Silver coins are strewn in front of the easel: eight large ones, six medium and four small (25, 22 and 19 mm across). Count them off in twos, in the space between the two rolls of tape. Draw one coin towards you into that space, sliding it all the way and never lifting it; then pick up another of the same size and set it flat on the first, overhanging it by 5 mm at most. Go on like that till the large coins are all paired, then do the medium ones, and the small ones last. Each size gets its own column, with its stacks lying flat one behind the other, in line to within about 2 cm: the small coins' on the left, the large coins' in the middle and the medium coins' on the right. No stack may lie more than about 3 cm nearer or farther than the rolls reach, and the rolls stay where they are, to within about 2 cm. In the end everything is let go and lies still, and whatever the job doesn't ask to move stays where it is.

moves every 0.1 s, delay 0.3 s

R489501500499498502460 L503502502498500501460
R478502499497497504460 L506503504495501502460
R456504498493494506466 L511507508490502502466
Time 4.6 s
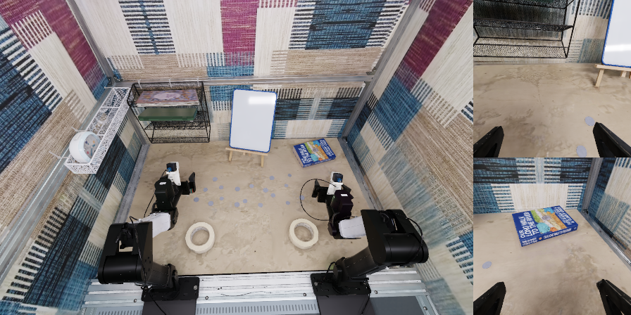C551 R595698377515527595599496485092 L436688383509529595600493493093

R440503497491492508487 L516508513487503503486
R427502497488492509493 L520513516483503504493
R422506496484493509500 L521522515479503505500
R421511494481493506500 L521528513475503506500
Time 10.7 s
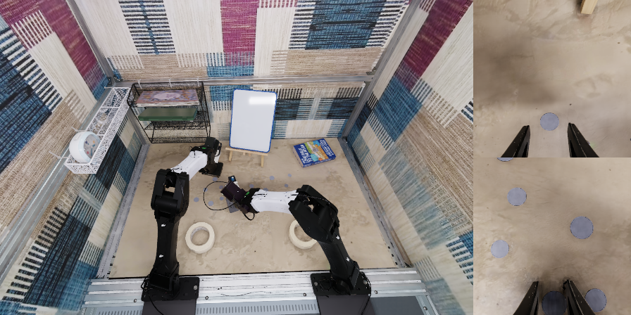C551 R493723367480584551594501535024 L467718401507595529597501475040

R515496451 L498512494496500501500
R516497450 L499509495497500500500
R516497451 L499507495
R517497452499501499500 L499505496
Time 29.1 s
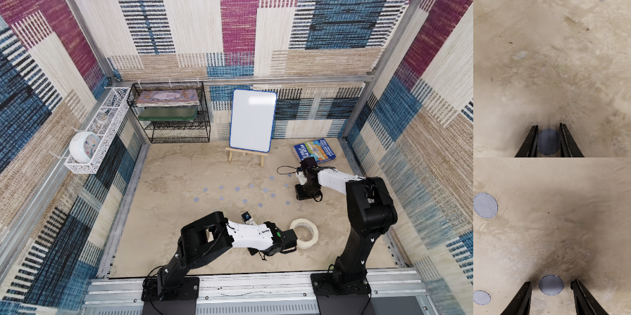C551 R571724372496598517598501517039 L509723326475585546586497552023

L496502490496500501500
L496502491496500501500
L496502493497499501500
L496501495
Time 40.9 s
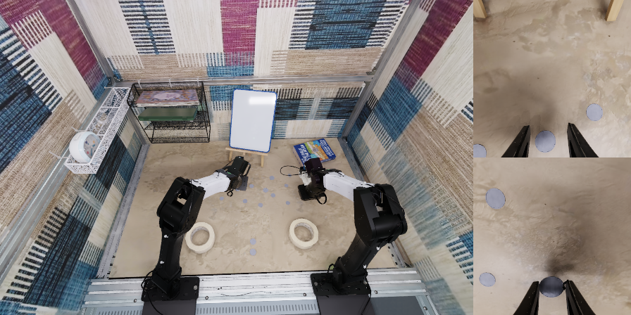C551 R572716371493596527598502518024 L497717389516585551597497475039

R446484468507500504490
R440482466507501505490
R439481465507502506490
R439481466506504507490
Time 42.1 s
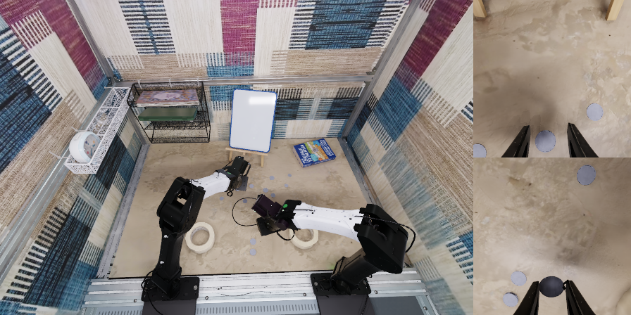C551 R517713329480596521593512533024 L497718389516585551597497475039

R491503500502506497490
R496499505503505498490
R496493508505504500490
R495490508505503501490
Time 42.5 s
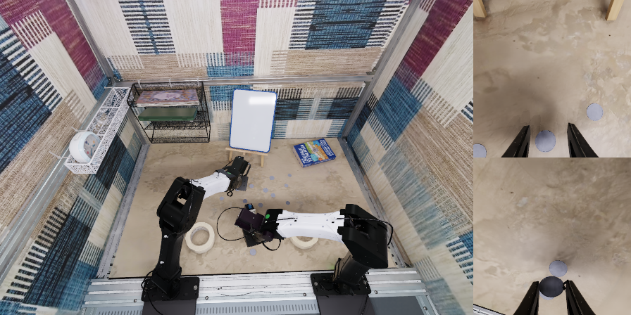C551 R509717321484597517595510530024 L497717389516585551597497475039

R494490509506502501490
R494489508506502502490
R494487509506502502490
R494487508506501502490
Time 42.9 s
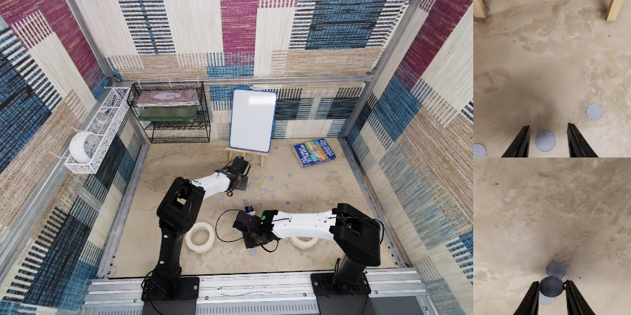C551 R510718321487598516596508528024 L497717389516585551597497475039

R494487508506501502490
R494487509506501503490
R494488507505501503490
R496490505504501502490
R496491504503501502490
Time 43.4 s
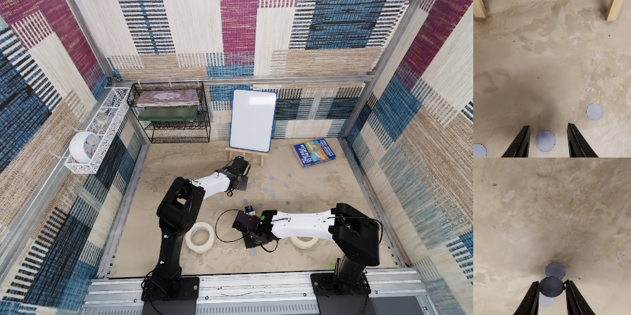C551 R510718322487597518596507528024 L497717389516585551597497475039

R497492502
R499495501
R500497500
hold
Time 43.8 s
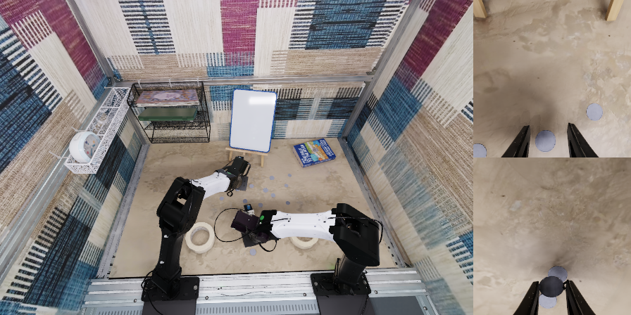C551 R508716323487597522596507527024 L497717389516585551597497475039

hold
hold
hold
R503510499498500497490 L499505500499500501500
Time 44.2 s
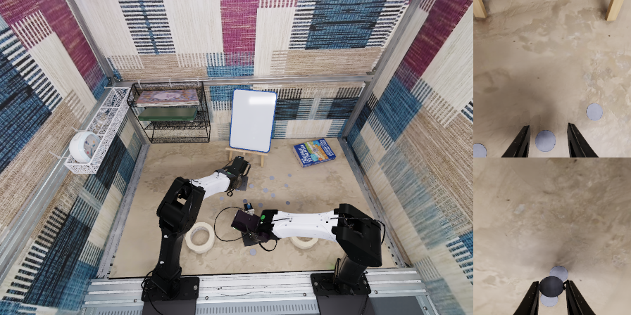C551 R508715323486596522596508527024 L497717389516585551597497475039

R506520498497500494490 L498509499
R507523497496499493490 L497514498498500502500
R508527497496499492490 L497518497497500503500
R507523497496499493490 L498518499497500503500
R506518498497500495490 L498519498497500503500
R505514498497500496490 L498521498497500503483
R505512498497500497490 L498522498496500503483
R505512498497500497490 L498522498496500503491
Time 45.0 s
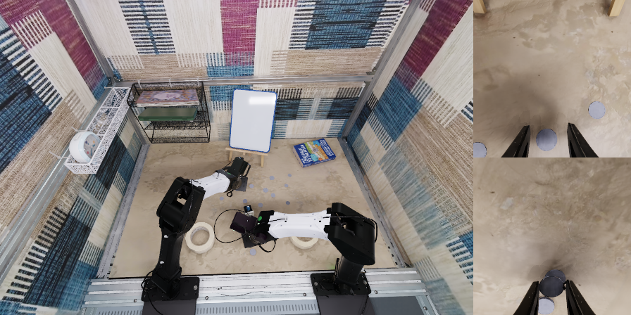C551 R510720323490597520596504527024 L497718389515585550597498475039

R505512498498500497490 L498521498497500503500
R504512498498499497490 L498519498497500503500
R505512498497500497490 L498518499497500503500
R504511499498500497490 L499516499498500502500
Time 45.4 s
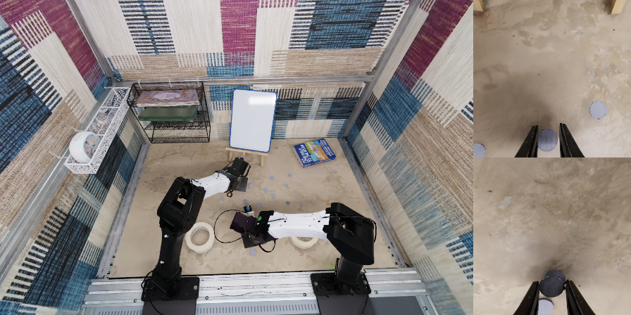C551 R510720323491597520596504527024 L497719389515585550597498475023

R503508498 L500509500
R502504498 L501501502
R501502499
hold
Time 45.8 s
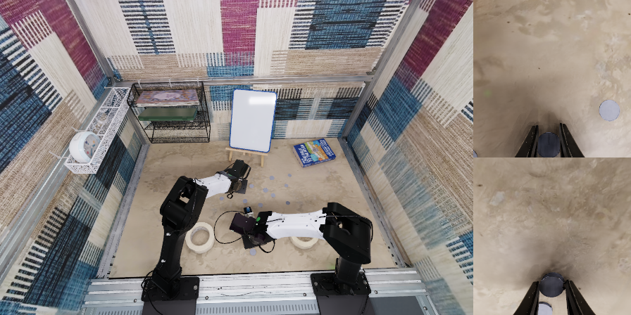C551 R510722322493598519596502527024 L496723388513587548597500475023

hold
hold
hold
hold
